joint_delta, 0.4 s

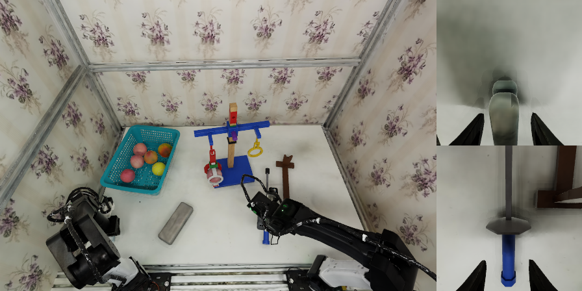R joints 48 74 47 -52 14 56, 187 -157 80, 31 -4 -95, -14 -99 0, 45. L joints 42 87 46 -49 0 34, 174 457 26, 1 0 -100, 13 -99 0, 52. Camera -113 27 923, 63 0 -78, -2 -100 -1

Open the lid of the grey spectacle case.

R500500500500500500501 L484423556378529506528
